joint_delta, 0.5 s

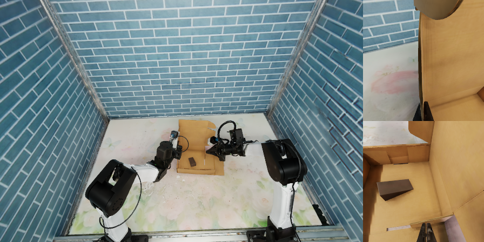R joints 11 117 63 2 -52 -50, 411 -96 49, 23 84 -49, 97 -23 4, 0. L joints -32 103 46 36 -10 -1, 431 73 120, 87 -34 -35, -36 -93 1, 2. Camera -115 43 857, 69 0 -72, -3 -100 -3

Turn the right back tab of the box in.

R505512496516513512500 L500501500501500500498
